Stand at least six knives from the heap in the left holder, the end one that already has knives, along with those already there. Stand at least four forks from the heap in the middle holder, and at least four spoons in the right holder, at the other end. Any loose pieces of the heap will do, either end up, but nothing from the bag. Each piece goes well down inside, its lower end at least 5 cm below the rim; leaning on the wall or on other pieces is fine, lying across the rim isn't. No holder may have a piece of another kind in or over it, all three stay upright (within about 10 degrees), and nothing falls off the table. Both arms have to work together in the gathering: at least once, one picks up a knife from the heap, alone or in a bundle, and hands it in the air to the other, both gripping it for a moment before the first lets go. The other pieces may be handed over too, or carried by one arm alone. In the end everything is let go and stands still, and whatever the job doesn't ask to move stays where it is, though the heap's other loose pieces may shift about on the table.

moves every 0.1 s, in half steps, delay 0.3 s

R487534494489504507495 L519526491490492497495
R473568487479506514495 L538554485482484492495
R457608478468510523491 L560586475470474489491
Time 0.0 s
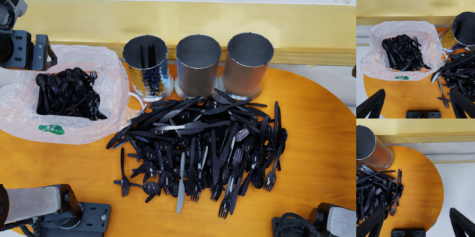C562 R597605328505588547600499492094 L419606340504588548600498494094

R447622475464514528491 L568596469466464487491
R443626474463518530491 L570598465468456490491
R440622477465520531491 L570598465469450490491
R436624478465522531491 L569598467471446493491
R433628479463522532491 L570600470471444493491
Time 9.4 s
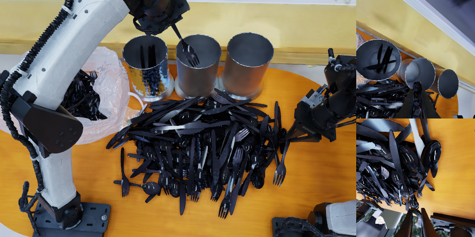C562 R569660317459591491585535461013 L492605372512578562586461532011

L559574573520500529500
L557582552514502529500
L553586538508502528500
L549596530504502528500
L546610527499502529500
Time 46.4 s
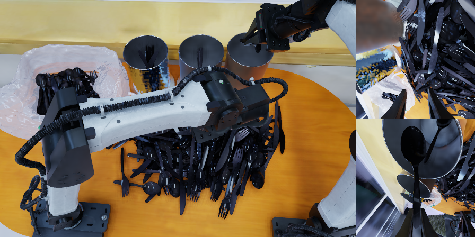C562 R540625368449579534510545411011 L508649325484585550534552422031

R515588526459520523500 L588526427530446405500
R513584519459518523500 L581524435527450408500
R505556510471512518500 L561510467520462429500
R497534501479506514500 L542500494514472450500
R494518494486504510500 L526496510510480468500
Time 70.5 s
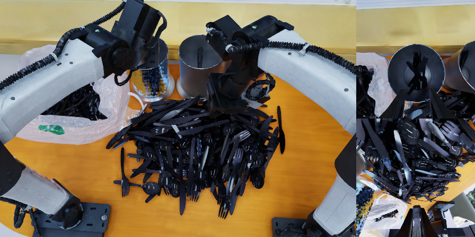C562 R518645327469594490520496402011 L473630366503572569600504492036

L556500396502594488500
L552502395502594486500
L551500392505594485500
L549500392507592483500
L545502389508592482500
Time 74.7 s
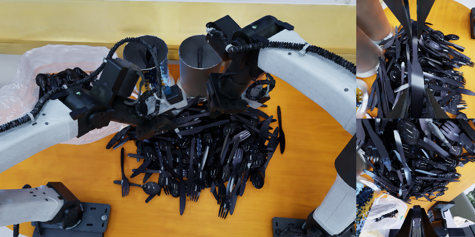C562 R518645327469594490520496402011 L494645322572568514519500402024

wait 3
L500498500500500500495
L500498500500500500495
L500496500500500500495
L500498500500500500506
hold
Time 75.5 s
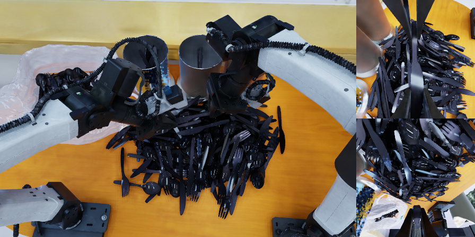C562 R518645327469594490520496402011 L494645322572568514519500402017

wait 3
R500500500498500499520
R500498500500500500520
R500498500500500500513
hold
R496486499
R494472498
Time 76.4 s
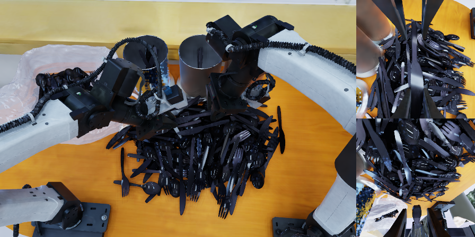C562 R518645327469594490520496402030 L494645322572568514519500402017

R486448498
R482428497
R500460473507488483495 L483476522511500512500
R521502446515476467495 L466456542522498524500
R542538427524464451494 L444432564532500537500
R556540428536458446500 L420434575536500553500
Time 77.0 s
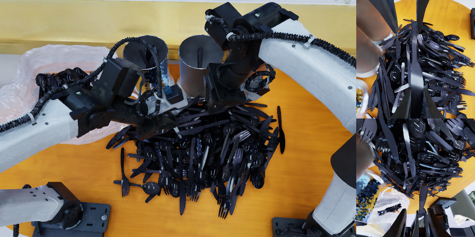C562 R516638329467594493520500402030 L494644322572568514519500402017

R571540422538454441500 L404422606547494559500
R591552411532452430500 L389404635559486560500
R613572395524454417500 L377390658569482561500
R618578397521454412500 L376386654567486561500
R588554427535448427500 L396406610547502565500
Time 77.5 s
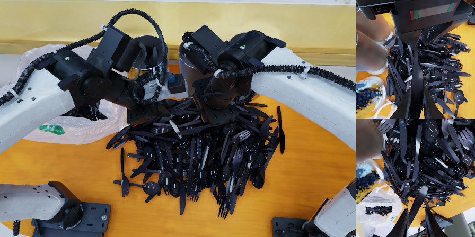C562 R513641323481597515540522411025 L489632326559580513506512401018

R571524461550448447500 L396450576525510575500
R562514476556448455500 L397478568515512580500
R550514482558446462500 L396486564512514581500
R539514489554450467500 L412506554505518579500
R531510495550454474500 L426520548501520576500
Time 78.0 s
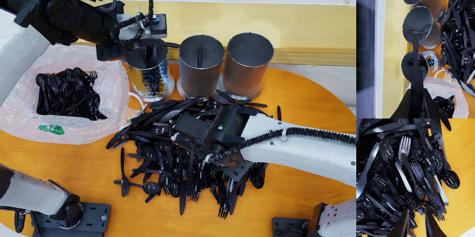C562 R531658301522594527574502433024 L472605355531580552504553415018

R514494509540470487500 L445544541492522571500
R501484517530484499500 L459558537488522565500
R493476523521494507500 L477570535483524560500
R494478519517496507500 L489578530481524555500
R497480516515498505500 L501584523477526552500
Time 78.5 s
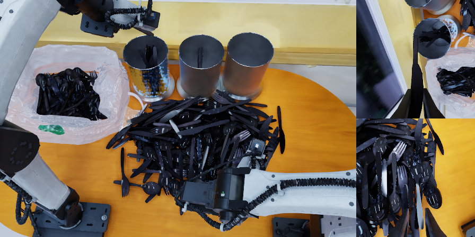C562 R539664295530579553591494458024 L462604367505583556475555421018

R498482514513498504500 L512588516474526549500
R501486511511498504500 L518590510474526544500
R502490507508500502500 L517592505474526544500
R501496504 L516592503474526542500
L516592503474524542500
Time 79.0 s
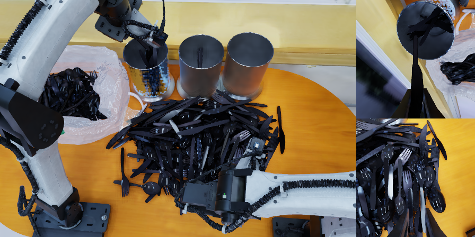C562 R538662297528576558591498459024 L463617374489587549452538421018

L518594503473524540500
L523602505473524538500
L522606503472524535500
L516592501477522535500
L504554501485516527500
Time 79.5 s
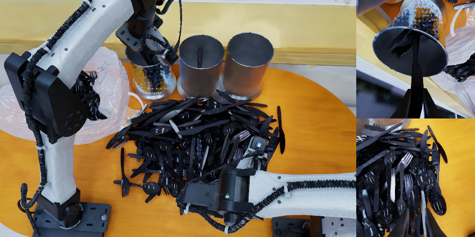C562 R538661298527575561591500459024 L470631376478589541436518426018

L494528500492512520500
L485514495493508515500
L483512495493506515500
L485512495494506513500
L485512495494504513500
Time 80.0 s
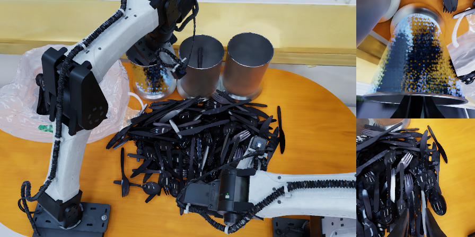C562 R538661298527575561591500459024 L475644378472589535428505431017

L485512493493504510500
L488512492493502510500
L490514493493502508500
L490514491494500506500
L492510491494500505500
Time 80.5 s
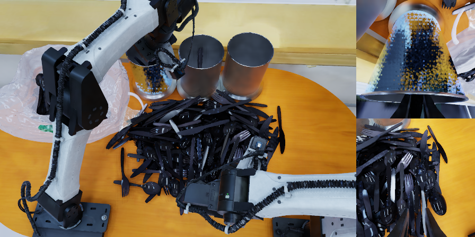C562 R538661298527575561591500459024 L474643378470588536427503432017

L494508492495500503500
L496506492
L497506495
L499504497
hold
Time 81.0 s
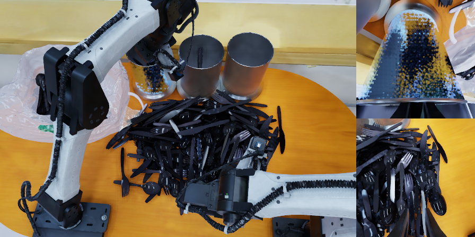C562 R538661298527575561591500459024 L473644378468588535426500433017

hold
hold
R500520500494500492500 L500502500500500500514
R497538503490500484500 L500500500500500500512
R499552504489498482500 L500500500500500500507
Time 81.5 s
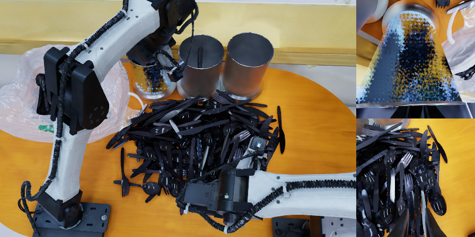C562 R538661298527575561591500459024 L473645377467588534426498433017

R498554506490498486500
R500544508494498494500 L502468494502492486500
R506540506495498496500 L504438489506486473500
R509530505 L518414476509474457500
R507522504 L529394467515466444500
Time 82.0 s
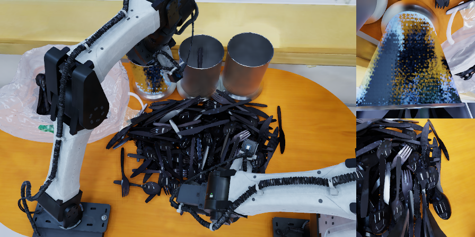C562 R537669298533574558591491460024 L473645377467588533426498433029

R505512504 L547388450517454432500
R506508502 L560388435517446426500
R506504500495500494500 L580412425513440420500
R509504499495500494500 L598444415506438420500
R509504499495500494495 L615486414499438418500
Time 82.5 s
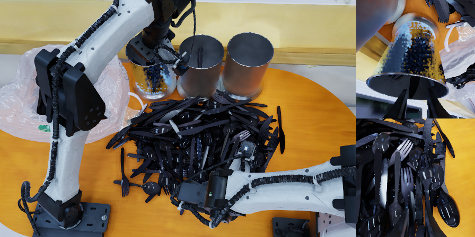C562 R538673299533574558591491460024 L475638373479593531438512423029

R509502499497500497495 L628506427500436414500
R509500499497500497491 L633518443499436410500
R506500500497500497491 L640518456499436403500
R506500500497500497492 L641512471498440399500
R506500500499498497494 L645508480498444394500
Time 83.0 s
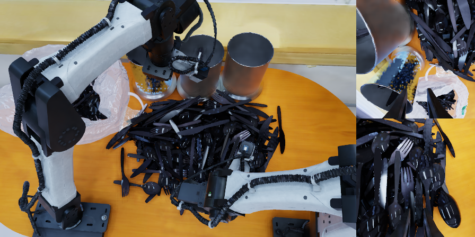C562 R538673299533575558591490460018 L487641354498598522474521406029

R505500497499498497495 L645498493498450394500
R505498497499500497495 L645488499498456394500
R503488499500500500495 L638472508498464399500
R503478499500500500506 L629456511500470406500
R503448499 L609430520508480423500
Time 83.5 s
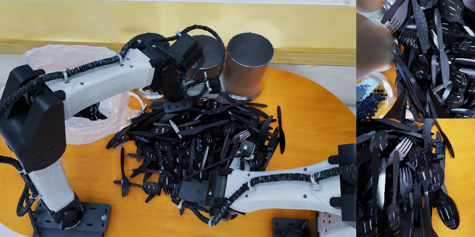C562 R538673299534575557591489460011 L501661342526595516515512402029

R503420499 L591412522512490437500
R497394501 L574406523514496450500
R497382501 L560414517513500458500
R507414498 L551420512513502464500
R513448498499500491500 L545424510512502468500
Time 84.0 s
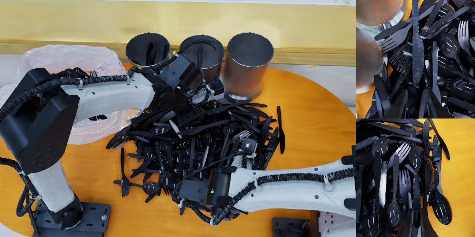C562 R538668299533575557591489460011 L512668341549585518533501406029

R518474497499500491500 L541430511511502472500
R509480499 L532444510511502478500
R502482501 L522466511509502486500
R500482500 L514484509506500494500
R497484501 L506494506
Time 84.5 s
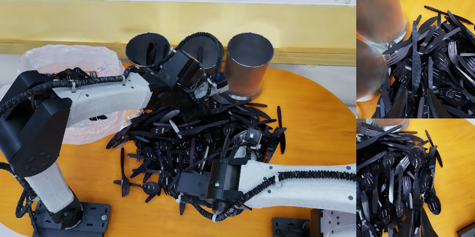C562 R538658299534575556591488460011 L516661342559578520534499406029

R497488501 L503496505
R499492502 L501498504
R500496500 L499500504
L499500504
L499500504
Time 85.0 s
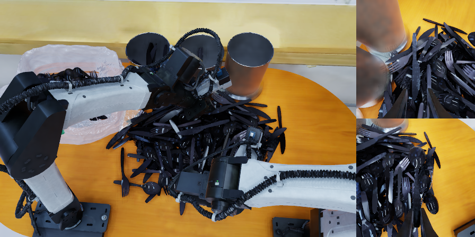C562 R538656299535575556591487460011 L519658342563575522533500406029

L499500504
L499500504
L499500504
L499500504
L499500504
L499498504
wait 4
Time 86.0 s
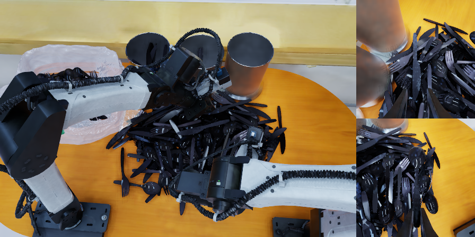C562 R539655299535575556591488460011 L519658342562575522534500406029

hold
R494472527501508509500 L506522502
R488446551503516518500 L512544502498502499500
R485414581504524528500 L517562505
R490398593505526531500 L520580504
R493398594503524530500 L515588500495502503500
R495404591499520529500 L510582495495502503500
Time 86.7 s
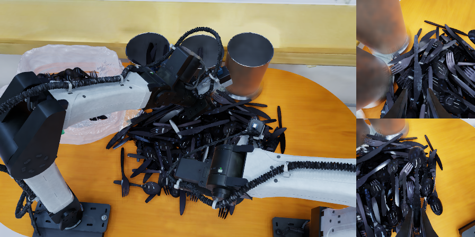C562 R537651304532577555589496454011 L520657343563574524534501406029

R494420580497516529500 L504568493495500503500
R491434575496512526500 L500560492495500503500
R487452567493510523500 L497552491492500504500
R485464569493508523500 L492550491492500506500
R484464570494508527500 L489550488492498506500
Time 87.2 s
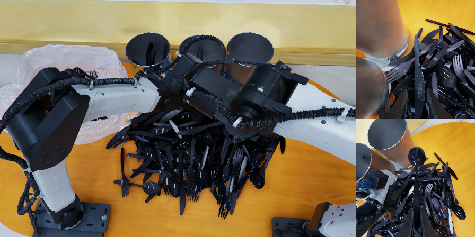C562 R536627324523579556575523438011 L523664345565572524533502406029

R484464572495508530500 L489550488492500506500
R482460584497510537500 L489550488492498506495
R481462593495510542500 L489550488492500506495
R485474600491514548500 L489550488491500508491
R487488601486516552500 L491544489492500506491
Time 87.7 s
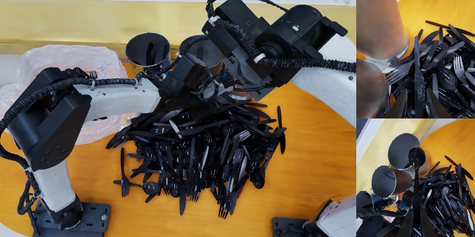C562 R537613339514582556562537431011 L524664345565572525533503406028

R486514590479516552500 L494528492494500505491
R483534581473518552500 L497510497497500501492
R482556565468518549500 L502500501498500499494
R481566559467518546500 L501500498498500499495
R487582548464518541500 L501490498498500499495
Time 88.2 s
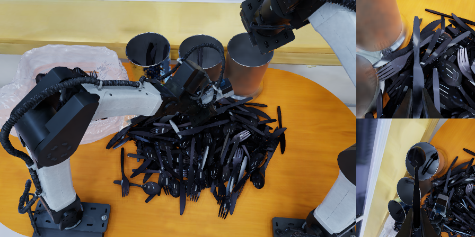C562 R540606357499585553538549422011 L522670344563574522533501406013

R489590547463518539500 L501482498498500499495
R489596541462516534500 L501452498
R490600539463514530500 L500422500
R490604532464514527500 L500390500
R492604531465512525500 L501364498503500499506
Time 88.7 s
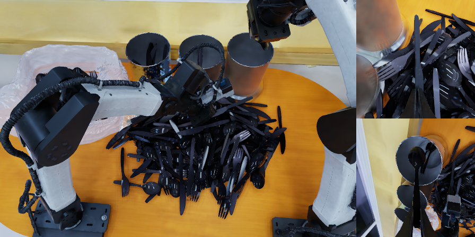C562 R543617366487592536516538409011 L522670344563575522533500406004

R494606527466512523500 L497382497
R494610525466512521500 L494414492
R493604521469510520500 L489452488
R492600518472508516500 L489468488
R489576515479506514500 L492464493
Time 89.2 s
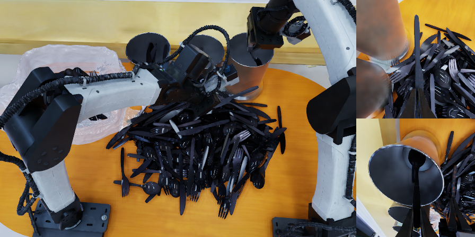C562 R545635371481597517505519402011 L524658345563574523534500406004

R486554510486504512500 L495462496
R487532508492504512500 L497460497
R487522508494504511500 L500462500504500495500
R487522508494504511500 L501474503
R489522509495504509500 L499494502
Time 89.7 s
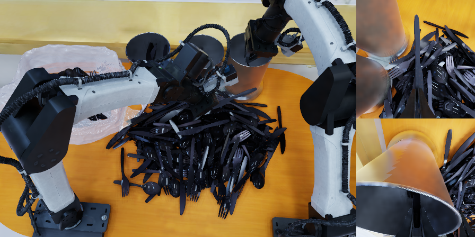C562 R546646372478597507501507400011 L522657344561576521533499406004

R491524510496502507500 L498506499
R493522508498502506500 L498508499
R495516509 L498508499
R498508508 L500508500
R498500508 L500508500
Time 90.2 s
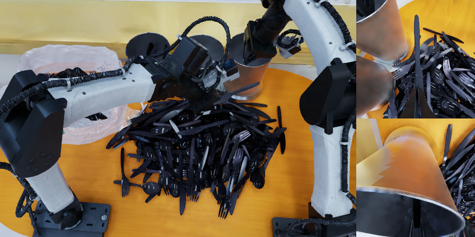C562 R545648372475597505500505400011 L523652344563574522533500406004

R498500506 L500506500
L500506500
L500506500
L500506500
L500506500
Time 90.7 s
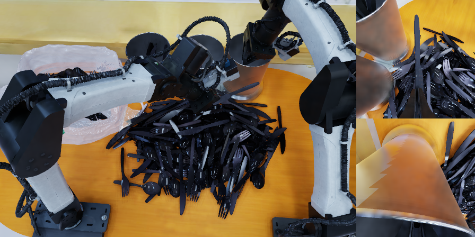C562 R545649373474596504499504400011 L523652344563574522533500406004

L500506500
L500506500
L500506500
L500506500
L500506500
L500506500
L500506500
L500506500
L500506500
L485488489485490500500
L472468476471478497500
L454444460455462496500
L443416448445452493500
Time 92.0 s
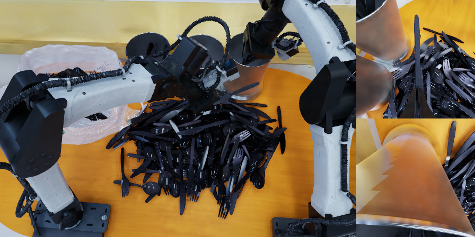C562 R545649373473596505499504400011 L523652344563574522534500406004

L436390451443446488500
L435380454441440488500
L433388458438438489500
L434398456436438490500
R501498498498500499514 L433404460435436492500
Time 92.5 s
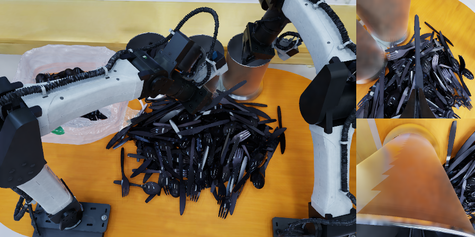C562 R545649373473596505499505400011 L515645338559579517555476420004

R501498498498500499512 L434404464437436493500
R500498500500500500507 L438404472440434492500
R501498498 L438406476440432492500
R501470503512492495500 L442410486442432490500
R502444507523484488500 L441412494442430490500
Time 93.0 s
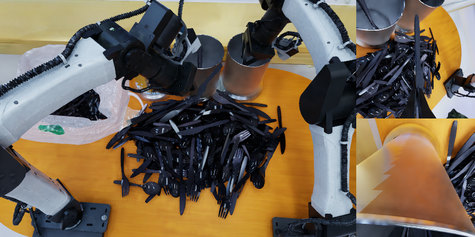C562 R545649373473596505499505400023 L506628335558580513577450461004

R497418503535474482500 L444426505445432489500
R497398497543468476500 L448442513444432491500
R483392474546458468500 L455468524444436491500
R473392460547452462500 L459484531446438491500
R455420436541446456500 L461494538450442491500
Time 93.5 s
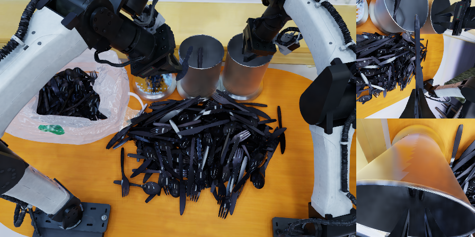C562 R544645375476596511505512401023 L497611339560579516578438512004

R442444423538442451500 L461496544455444490500
R434474410532444451512 L465500550459448489500
R430490409531446453512 L467506552461452490500
R435504408530452459507 L471514552464456489500
R438512411531456462500 L473518552466458489500
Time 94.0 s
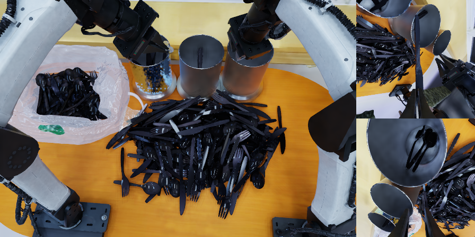C562 R533630361488596524542527413025 L489608350559579519560442556004

R442518412532458466500 L475524553466458489500
R443522413534458471500 L478526558468460488500
R445528414537456476500 L479536560466460487500
R447530414538454478500 L480540563466462487500
R444534417541450483500 L484546564468464488500
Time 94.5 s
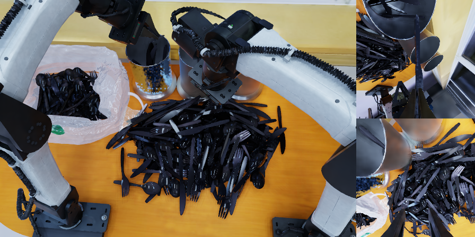C562 R516637336501595530576519437034 L483613364557580520537453580004

R441536421543448488500 L487550563468464488500
R441542421544444493500 L488554557468466490500
R439544422545442497500 L487558555468466490500
R438546424545440504500 L487562548469468492500
R436546423544438507500 L484568543469470492500
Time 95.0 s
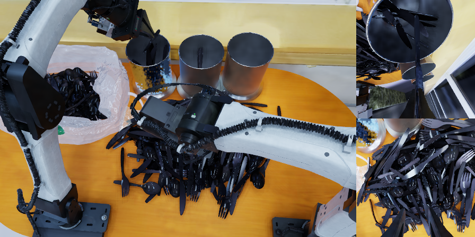C562 R504649312501590543595512472034 L479624376556581516513472595004

R439540433541442511500 L485564535470472495500
R441532442540448513500 L486560531473476494500
R451506474531468514500 L492536518481484494500
R467490498525484514500 L499514510489490494500
R478482516520496510500 L503496505495496494500
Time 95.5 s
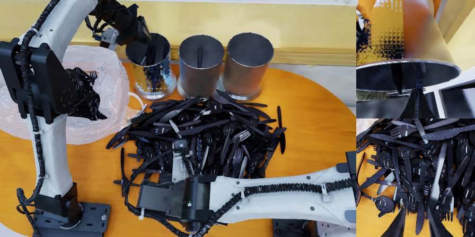C562 R495666291484583553598509517034 L475640385554583511493492599003

R494488519517500505500 L505492504
R501492517514500502500 L505492504
R503494516514502502500 L504496501
R504494514512502502500
R501492509508502502500 L499504496
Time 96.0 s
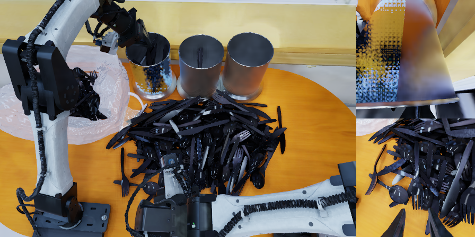C562 R490666287472578556595513529034 L474643386554583509487497599003

R501494504 L499504496
L499504496
L499502496
L500502494
L499502496
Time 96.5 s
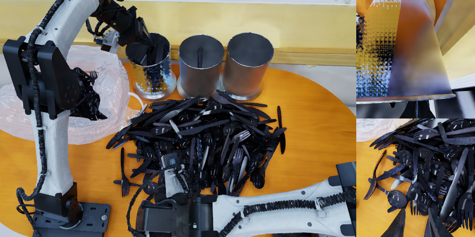C562 R490666289472575561595512529034 L475642387556582510487497599003

L499502496
L499502496
L499502496
L499502496
L499502496
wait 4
R497520497 L501500498499500502514
